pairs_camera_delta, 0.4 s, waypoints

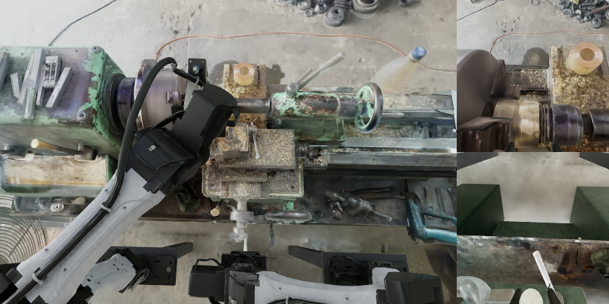R 41 272 690, 7 12 99, -100 -1 7, 17. L -54 -104 584, 2 -55 83, 100 2 -1, 24. Camera 1722, -2 -28 -96

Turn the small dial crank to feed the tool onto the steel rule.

R: position x=-23 y=+1 z=+5 rotation rx=+0.0 ry=-2.1 rz=+0.6 grip=-1 | L: position x=+0 y=+0 z=+0 rotation rx=+0.0 ry=+0.0 rz=+0.1 grip=-4
